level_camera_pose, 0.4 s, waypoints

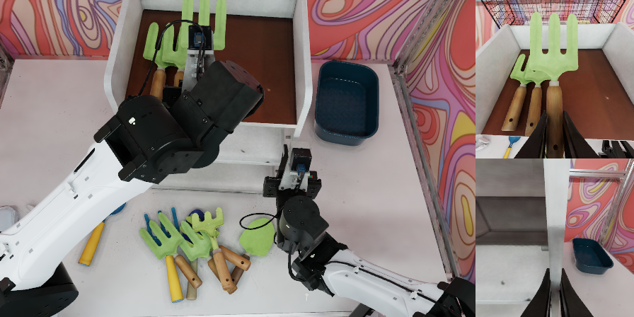R 133 655 357, 4 5 100, 100 1 -4, 12. L -36 492 376, -2 53 85, 100 6 -2, 22. Camera 867, 4 89 46, 100 -5 0
R533664339504505600600501496012 L491623344498553585600506498022

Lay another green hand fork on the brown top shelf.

R533664339504505600600501496008 L492630347499555584600508496020
